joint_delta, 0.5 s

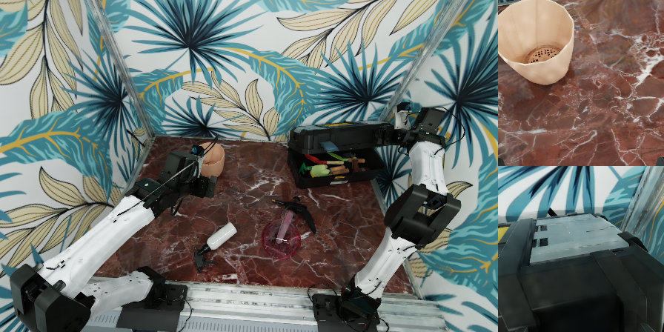R joints -24 119 119 -35 -19 -16, 560 -495 269, 83 -2 -55, 1 -100 5, 66. L joints -25 64 59 -36 -8 -8, 315 183 230, 72 -19 -67, -24 -97 1, 94. Camera -101 20 817, 64 1 -77, 6 -100 3

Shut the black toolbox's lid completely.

R501497494514501503499 L503494500500500500501
